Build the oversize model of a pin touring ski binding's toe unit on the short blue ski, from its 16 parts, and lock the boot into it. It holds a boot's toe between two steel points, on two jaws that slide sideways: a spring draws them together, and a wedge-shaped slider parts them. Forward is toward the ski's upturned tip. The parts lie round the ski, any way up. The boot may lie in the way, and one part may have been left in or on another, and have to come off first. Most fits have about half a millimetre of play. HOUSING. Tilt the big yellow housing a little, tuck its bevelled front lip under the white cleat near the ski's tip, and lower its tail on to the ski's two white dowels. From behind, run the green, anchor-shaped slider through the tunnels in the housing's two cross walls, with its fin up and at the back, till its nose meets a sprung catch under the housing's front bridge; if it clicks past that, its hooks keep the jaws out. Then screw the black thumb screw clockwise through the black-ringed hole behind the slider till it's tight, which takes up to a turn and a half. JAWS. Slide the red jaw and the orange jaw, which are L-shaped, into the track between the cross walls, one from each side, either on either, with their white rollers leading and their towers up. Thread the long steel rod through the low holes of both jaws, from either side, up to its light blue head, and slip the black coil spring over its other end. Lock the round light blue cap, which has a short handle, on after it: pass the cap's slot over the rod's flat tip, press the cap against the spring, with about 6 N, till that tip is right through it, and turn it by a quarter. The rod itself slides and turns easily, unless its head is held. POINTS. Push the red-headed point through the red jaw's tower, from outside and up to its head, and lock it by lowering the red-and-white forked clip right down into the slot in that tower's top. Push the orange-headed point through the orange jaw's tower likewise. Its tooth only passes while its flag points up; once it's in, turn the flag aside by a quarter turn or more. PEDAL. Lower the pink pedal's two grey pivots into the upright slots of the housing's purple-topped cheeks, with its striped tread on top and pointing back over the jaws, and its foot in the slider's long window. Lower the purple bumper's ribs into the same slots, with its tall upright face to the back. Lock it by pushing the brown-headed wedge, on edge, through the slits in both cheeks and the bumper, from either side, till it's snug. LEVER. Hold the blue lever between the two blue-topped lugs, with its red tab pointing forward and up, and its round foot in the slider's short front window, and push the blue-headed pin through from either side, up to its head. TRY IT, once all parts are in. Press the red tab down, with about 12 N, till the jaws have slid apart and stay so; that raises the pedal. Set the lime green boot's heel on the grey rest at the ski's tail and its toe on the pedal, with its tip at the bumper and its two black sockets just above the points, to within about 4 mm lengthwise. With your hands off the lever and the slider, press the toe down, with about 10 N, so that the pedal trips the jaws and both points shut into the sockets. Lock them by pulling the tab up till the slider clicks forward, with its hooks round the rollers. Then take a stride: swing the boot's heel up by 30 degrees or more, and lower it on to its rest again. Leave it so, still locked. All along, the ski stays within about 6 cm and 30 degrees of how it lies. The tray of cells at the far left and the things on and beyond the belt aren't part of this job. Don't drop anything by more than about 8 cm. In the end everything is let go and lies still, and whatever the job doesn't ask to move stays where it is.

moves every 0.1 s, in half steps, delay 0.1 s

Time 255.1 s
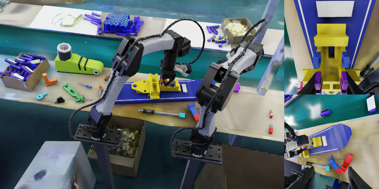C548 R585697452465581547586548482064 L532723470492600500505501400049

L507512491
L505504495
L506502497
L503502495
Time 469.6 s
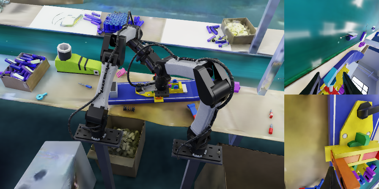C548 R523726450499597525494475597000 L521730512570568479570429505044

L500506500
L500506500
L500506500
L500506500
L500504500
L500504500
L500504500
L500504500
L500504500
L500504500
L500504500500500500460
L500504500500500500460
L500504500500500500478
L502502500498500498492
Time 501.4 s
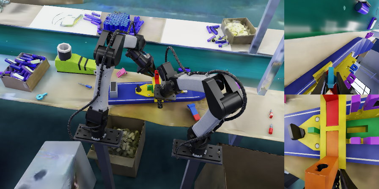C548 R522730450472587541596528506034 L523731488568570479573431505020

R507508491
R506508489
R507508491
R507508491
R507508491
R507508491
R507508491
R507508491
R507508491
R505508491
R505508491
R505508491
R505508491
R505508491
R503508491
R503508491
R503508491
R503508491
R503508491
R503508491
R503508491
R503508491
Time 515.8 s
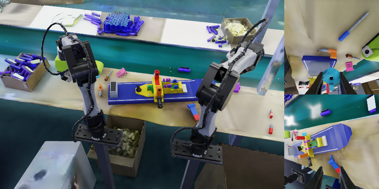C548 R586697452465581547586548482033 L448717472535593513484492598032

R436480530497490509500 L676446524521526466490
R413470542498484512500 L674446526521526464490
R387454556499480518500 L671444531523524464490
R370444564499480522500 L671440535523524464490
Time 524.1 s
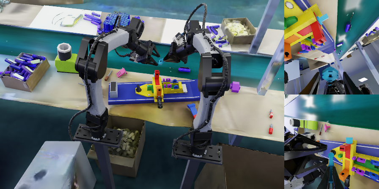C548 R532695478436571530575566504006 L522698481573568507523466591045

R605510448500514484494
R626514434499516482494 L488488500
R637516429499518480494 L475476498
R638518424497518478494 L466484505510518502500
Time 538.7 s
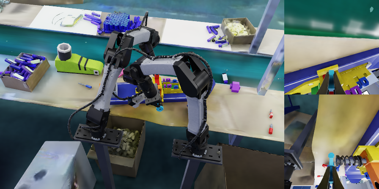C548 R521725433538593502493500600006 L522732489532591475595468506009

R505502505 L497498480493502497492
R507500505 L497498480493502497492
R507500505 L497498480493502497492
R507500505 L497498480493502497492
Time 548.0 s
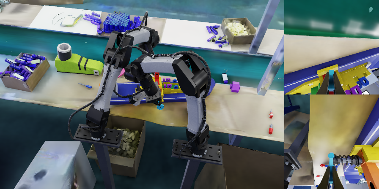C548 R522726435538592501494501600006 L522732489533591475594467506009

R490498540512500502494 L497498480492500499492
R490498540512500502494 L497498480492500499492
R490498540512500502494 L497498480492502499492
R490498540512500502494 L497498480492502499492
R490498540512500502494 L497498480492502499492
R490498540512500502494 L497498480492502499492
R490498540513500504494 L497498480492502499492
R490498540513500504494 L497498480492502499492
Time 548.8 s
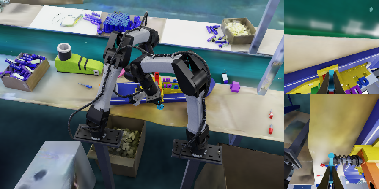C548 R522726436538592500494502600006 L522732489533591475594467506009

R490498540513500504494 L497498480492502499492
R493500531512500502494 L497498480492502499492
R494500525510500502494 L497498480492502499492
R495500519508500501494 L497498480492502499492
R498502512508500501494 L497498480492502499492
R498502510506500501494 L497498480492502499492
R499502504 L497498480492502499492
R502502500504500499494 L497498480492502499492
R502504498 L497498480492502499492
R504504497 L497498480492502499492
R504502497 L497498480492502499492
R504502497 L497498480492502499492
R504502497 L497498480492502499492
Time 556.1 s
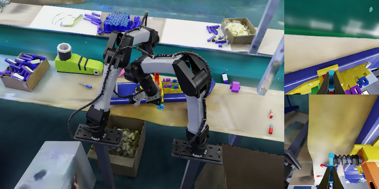C548 R522726435538592502495500600006 L522732489533591475594467506009

R493500533506500501494 L497498480492502499492
R492498538509500503494 L497498480494502499492
R490498540510500502494 L497498480492502499492
R490498540510498502494 L497498480494502499492
R490498540510498502494 L497498480494502499492
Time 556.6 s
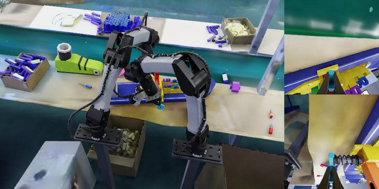C548 R522726436538592501495501600006 L522732489533591475594467506009

R490498540510498502494 L497498480494502499492
R490498540512500502494 L497498480494502499492
R490498540512500502494 L497498480492502499492
R490498540512500502494 L497498480494502499492
R490498540512500502494 L497498480494502499492
R490498540512500502494 L497498480494502499492
R491500532510500500494 L497498480494502499492
R494500525508500501494 L497498480494502499492
R495500519506500501494 L497498480494502499492
R496502513 L497498480494502499492
R496502511 L497498480494502499492
R497502505502500502494 L497498480492502499492
R498504498 L497498480492502499492
R499504496 L497498480492502499492
R499504496 L497498480492502499492
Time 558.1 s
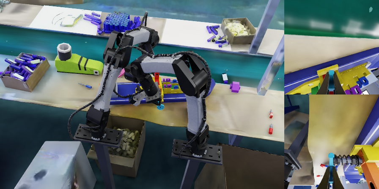C548 R522726436538593502495500600006 L522732489533591475594467506009

R500504498 L497498480492502499492
L499498480492502499492
L497498480492502499492
L497498480492502499492
L499498480492502499492
L497498480492502499492
L497498480492502499492
L497498480492502499492
L497498480492502499492
R500502500 L497498480492502499492
L497498480492502499492
R500502502 L497498480492502499492
R499502504 L497498480492502499492
R499502506 L497498480492502499492
R497502509 L497498480492502499492
R496502515 L497498480492502499492
R497500519 L497498480492502499492
R495500523 L497498480492502499492
R494498527502500500494 L497498480492502499492
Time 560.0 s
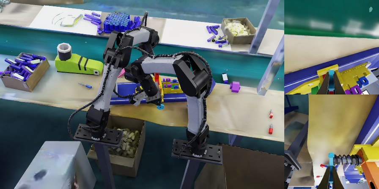C548 R522726436538593502495500600006 L522732489533591475594467506009

R495498531 L497498480492502499492
R493498533506500501494 L497498480492502499492
R491498536509500503494 L497498480492502499492
R490498540512498502494 L497498480492502499492
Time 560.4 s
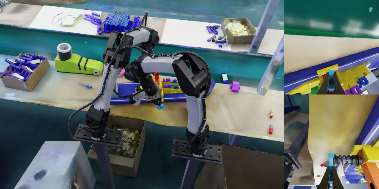C548 R522726436538593501495501600006 L522732489533591475594467506009

R490498540512498502494 L497498480492502499492
R490498540512498502494 L497498480492502499492
R490498540510498502494 L497498480492502499492
R490498540512500502494 L497498480492502499492
R490498540512500502494 L497498480492502499492
R490498540512500502494 L497498480492502499492
R492498540512500502494 L497498480492502499492
R490498540512500502494 L497498480492502499492
R491498532510500502494 L497498480492502499492
R491498524509500503494 L497498480492502499492
R492498526509500503494 L497498480492502499492
R493498519506500501494 L497498480492502499492
R492498513 L497498480492502499492
R491498509 L497498480492502499492
R493498505502500502494 L497498480492502499492
R494498499 L497498480492502499492
R495498497500500500494 L497498480492502499492
R495498497 L497498480492502499492
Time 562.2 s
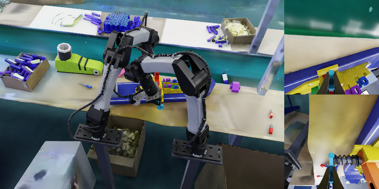C548 R522726436538592501495501600006 L522732489533591475594467506009

R496498499 L497498480492502499492
R494498499 L497498480492502499492
R494498499 L497498480492502499492
R494498499 L497498480492502499492
R494498501 L497498480492502499492
R494498501 L497498480492502499492
R494498501 L497498480492502499492
R494498501 L497498480492500499492
R494498501 L497498480492500499492
R494498501 L497498480492500499492
R494498501 L497498480492500501492
R494498501 L497498480492500499492
R494498501 L497498480492500499492
R494498501 L497498480492500501492
R496500501 L497498480492500501492
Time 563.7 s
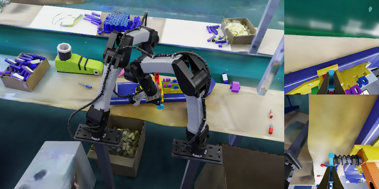C548 R522726436539592501495501600006 L522732489534591475594466505009

R496500501 L497498480492500501492
R496498501 L497498480492500501492
L497498480492500501492
R498498502 L497498480492500501492
R498500502 L497498480492500501492
R498498502 L497498480492500501492
R499498504 L497498480492500501492
R499498504 L497498480492500501492
R499498506 L497498480492500501492
R498498510 L497498480492500501492
R498498512502500502494 L497498480492500501492
R500500516 L497498480492500501492
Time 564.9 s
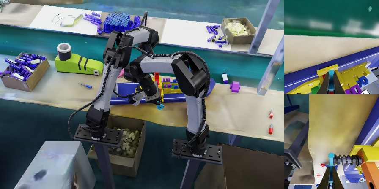C548 R522725436539592501495501600006 L522732489534591475594466505009

R501500520 L497498480492500501492
R500500524507500503494 L497498480492500501492
R500502528507500503494 L497498480492500501492
R499500531509500503494 L497498480492500501492
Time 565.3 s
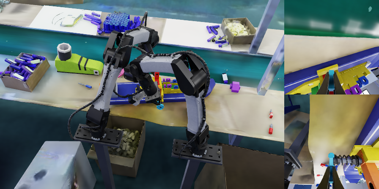C548 R522725436539592500495502600006 L522732489534591475594466505009

R497500533511500504494 L497498480492500501492
R495500535513498504494 L497498480492500501492
R494500539515498504494 L497498480492500501492
R494500539515500504494 L497498480492500501492
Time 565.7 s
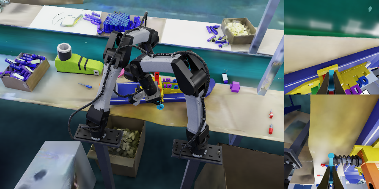C548 R522725436538592499494503600006 L522732489534591475594466505009

R494500539517500504494 L497498480492500501492
R494500539517500504494 L497498480492500501492
R496500539517500504494 L497498480492500501492
R496500539517500504494 L497498480492500501492
R494500539517500504494 L497498480492500501492
R494500539517500504494 L497498480492500501492
R494500539517500504494 L497498480492500501492
R497500531515500504494 L497498480492500501492
R500502524513500504494 L497498480492500501492
R500502524513500504494 L497498480492500501492
R501502518510500502494 L497498480492500501492
R502502514510500502494 L497498480492500501492
R504504512509500503494 L497498480492500501492
R507504505509500503494 L497498480492500501492
R508504501507500503494 L497498480492500501492
R510504497506500501494 L497498480492500501492
R510504497 L497498480492500501492
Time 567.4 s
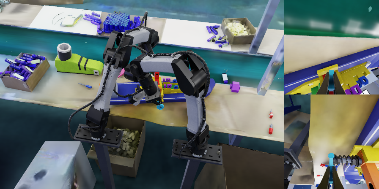C548 R522725436538593500494503600006 L522732489534591475594466505009

R510504498 L497498480492500501492
R510504498 L497498480492500501492
R510504498 L497498480492500501492
R510504498 L497498480492500501492
R510504498 L497498480492500501492
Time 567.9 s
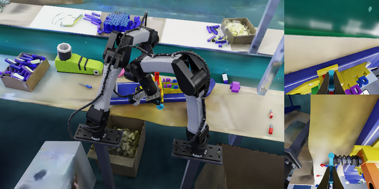C548 R522725436538593500494502600006 L522732489534591475594466505009

R508504499 L497498480492500501492
R508504499 L497498480492500501492
R508504499 L497498480492500501492
R508504499 L497498480492500501492
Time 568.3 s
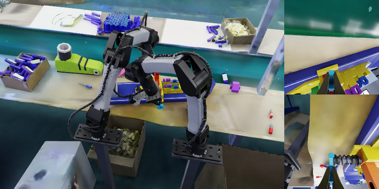C548 R522726436537593502494500600006 L522732489534591475594466505009

R508504499 L497498480492500501492
R508502499 L497498480492500501492
R506502499 L497498480492500501492
R506502499 L497498480492500501492
R506502499 L497498480492500501492
R506502499 L497498480492500501492
R506502499 L497498480492500501492
R506502499 L497498480492500501492
R504502499 L497498480492500501492
R504502499 L497498480492500501492
R504502501 L497498480492500501492
R503502504 L497498480492500501492
R503502506 L497498480492500501492
R501502508 L497498480494500501492
R500502512 L497498480494502501492
R498502516500500500494 L497498480492502501492
R495500521 L497498480492502501492
R494500525502500500494 L497498480492502501492
R492498528 L497498480494502501492
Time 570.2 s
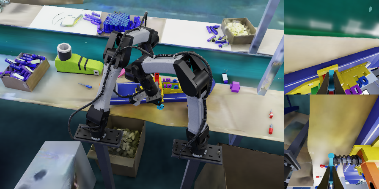C548 R522726436537593502494501600006 L522732489534591475594466506009

R492498529506502501494 L497498480494502501492
R491498534509502503494 L497498480492502501492
R489498536511500504494 L497498480492502501492
R490496538513500504494 L497498480494502501492
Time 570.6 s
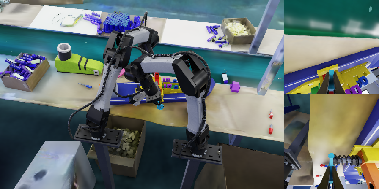C548 R522726436538593501494502600006 L522732489534591475594466506009

R490496538513500504494 L497498480494502501492
R490498538513500504494 L497498480494502501492
R490496538513500504494 L497498480492502501492
R490496538513500504494 L497498480492502501492
R490496538513500504494 L497498480494502501492
R490498538513500504494 L497498480494502501492
R490496538513500504494 L497498480492502501492
R490496538513500504494 L497498480492502501492
R491498532510500500494 L497498480492502503492
R492498526510502498494 L497498480493500505492
R493500517508502497494 L497498480493500507492
R494500511507500493494 L497498480493500509492
R494500511505500493494 L497498480493500509492
R495500519507500495494 L497498480493500507492
R494498525508500497494 L497500480491500507492
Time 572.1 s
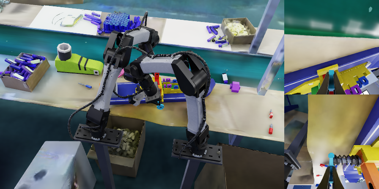C548 R522726437540592504494498600006 L522732489533591475594467505009

R493500519 L497500480491500507492
R489498524 L497500480491500507492
R491498522 L497500480491500505492
R491498522 L497500480491500505492
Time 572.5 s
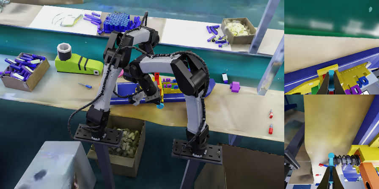C548 R522726437541591503494499600006 L522732489533591475594467505009

R493498519 L497500480493500505492
R493498519 L497500480493500505492
R493498519506500501494 L497500480493500505492
R493498519 L497500480491500505492
R493498519506500501494 L497500480491500505492
R493498517507500503494 L497500480493500505492
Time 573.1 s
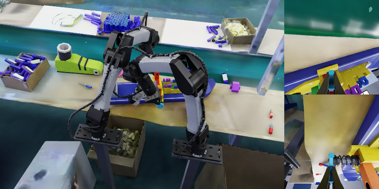C548 R522726437541591502494500600006 L522732489533591475594467505009

R493498517507500503494 L497500480493500505492
R494498515507500503494 L497500480491500505492
R494498515507500503494 L497500480491500505492
R494498515507500503494 L497500480493500505492
R494498513507500503494 L497500480493500505492
R494498513507500503494 L497500480493500505492
R494498511507500503494 L497500480491500505492
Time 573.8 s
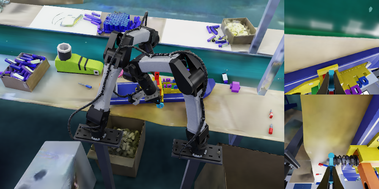C548 R522726438541591503494500600006 L522732489533591475594467505009

R494498511507500503494 L497500480491500505492
R493496519509498505494 L497500480492500503492
R490496526511498508494 L497500480492500503492
R490496528511498508494 L497500480492500501492
R489494532513498508494 L497500480492500501492
R487494534515498508494 L497500480492500501492
R486492539518500509494 L497500480492500503492
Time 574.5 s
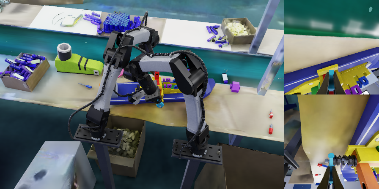C548 R522726439540591503494499600006 L522732489533591475594467505009

R485492545520500509494 L497500480492500501492
R485492545520500509494 L497500480492500501492
R484492543520498509494 L497500480492500501492
R484492543520498509494 L497500480492500503492
R484492543520500509494 L497500480492500501492
R482492543520500509494 L497500480492500501492
R482492543520500509495 L497500480492500501492
R482492543520500509494 L497500480492500501492
R484494543520500509494 L497500480492500501492
R485492545521498519494 L499500478492500499492
R487490548521498529495 L498500476493500495492
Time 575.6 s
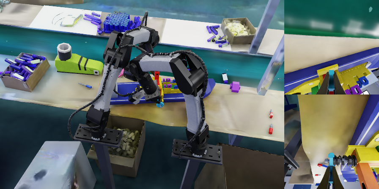C548 R522726439540592502494500600006 L522732489533591475594467505009

R487488550520500539495 L498500474493500491492
R488488552523498545495 L500500474492500489492
R488488552525498547495 L500500472493500491492
R488488554525496547495 L498500474493500491492
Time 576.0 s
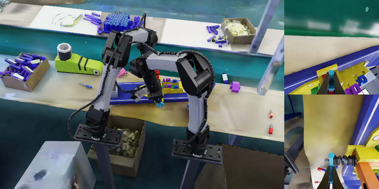C548 R523726439524597500496502600006 L522732489539589476592461505009

R488486554525496547494 L498500474493500491492
R488486556525496545495 L498500474491500491492
R490486556527496544495 L500500474491500491492
R490486556527496544495 L500500474491500491492
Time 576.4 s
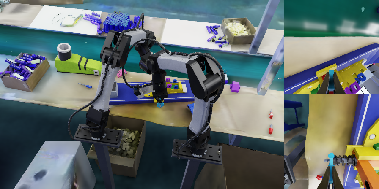C548 R524725439505600498496502600006 L522732489544587476590456505009

R491486558529496546495 L500500474492500489492
R491486558527496544495 L500500474492500489492
R493486558529496544495 L500500474492500489492
R493486558529496544495 L500502474490500489492
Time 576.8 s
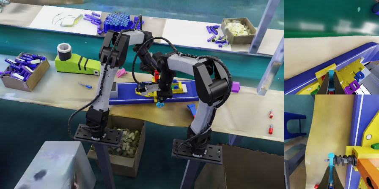C548 R525725439483598496496503600006 L522731489550583477586450505009

R495486557529496544495 L500502474490500489492
R495486557529496542495 L500500474490500489492
R494488555529496542495 L500500474490500489492
R496488555531496542495 L500502474490500489492
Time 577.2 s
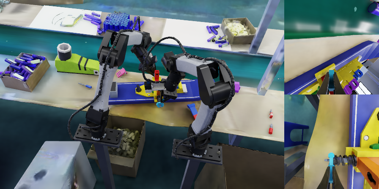C548 R526726439467594495496504600006 L523731489554581477583445505009

R496490553531496542495 L500502474492500489492
R498490553531496542495 L500502474492500489492
R498490551531496542494 L500502474490500489492
R497492549529496542495 L500502474490500489492
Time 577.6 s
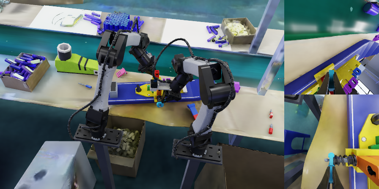C548 R527726439447585495495504600006 L523731489560577477579439505009

R499492547529496542494 L500502474490500489492
R499494545527496542495 L500500474492502489492
R497492545527496532495 L500502474491502493492
R495490545528498522495 L500502474491502497492
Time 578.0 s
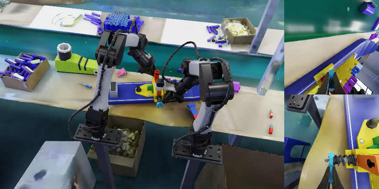C548 R527726439435576494495504600006 L523731489564574478576435505009

R495490545528498512495 L500502474492502499492
R495490545528500510495 L500502474492502499492
R495490545528502510494 L500502474492502499492
R495490545526502510494 L500502474492502499492
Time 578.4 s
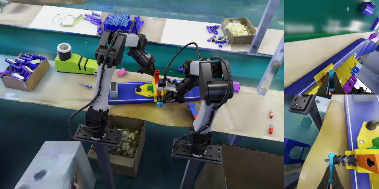C548 R527727439434575494493502600006 L523731489564573478576435505009

R495490545526502510494 L500502474492502499492
R495490545526502510494 L500502474490502500492
R497492533522502509494 L499502480492500499492
R497494523517502507494 L500500484494500501492
R498496516513502508494 L500500486
R496496517513502508494 L500500486
R498496510511502508494 L500500490496500501492
R497496505509502507494 L501500492
R498498498507502507494 L501500494498500500492
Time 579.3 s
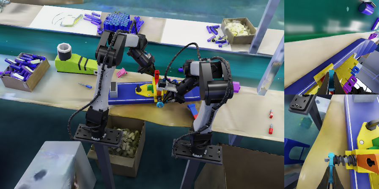C548 R527727439434575494493502600006 L523731489564573478576435505009

R499498492505500505494 L499500496
R500500488501500506494 L500500498500500500492
R500500488 L500500498
R498500488 L500500498
